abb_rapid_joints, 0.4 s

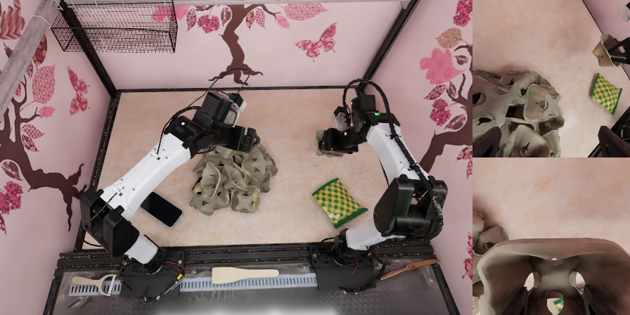R joints -6 89 73 -58 -17 0, 334 -291 151, 29 26 -92, -2 -96 -28, 51. L joints -38 90 88 -46 12 -18, 310 7 262, 38 -58 -72, -51 -78 35, 92. Camera -126 47 917, 49 -2 -87, -4 -100 0
T_ROB_R: MoveAbsJ [-5.8,88.7,72.7,-57.9,-16.8,0.3], vmax, fine, tool0;
T_ROB_R: g_MoveTo 51.0;
T_ROB_L: MoveAbsJ [-38.1,90.2,88.4,-45.6,12.3,-18.1], vmax, fine, tool0;
T_ROB_L: g_MoveTo 91.9;

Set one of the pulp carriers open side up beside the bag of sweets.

T_ROB_R: MoveAbsJ [-6.3,92.1,72.4,-56.6,-4.3,-4.6], vmax, fine, tool0;
T_ROB_R: g_MoveTo 65.7;
T_ROB_L: MoveAbsJ [-40.4,95.0,94.7,-56.2,2.7,-8.1], vmax, fine, tool0;
T_ROB_L: g_MoveTo 92.1;
